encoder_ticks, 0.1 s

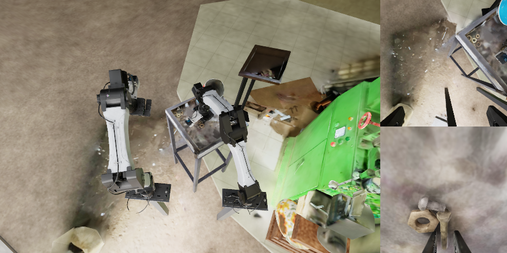R joints 28 139 118 -69 1 -103, 413 -10 13, 0 -1 -100, 76 65 -1, 20. L joints 13 76 97 -85 7 12, 268 271 302, 47 -1 -88, -1 -100 1, 95. Camera -191 20 988, 50 3 -87, 8 -100 1
2366,3631,3388,1260,2057,877,20,2201,2910,3153,1086,2130,2183,95

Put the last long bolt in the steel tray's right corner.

2363,3632,3379,1270,2057,874,13,2201,2910,3153,1086,2130,2183,95
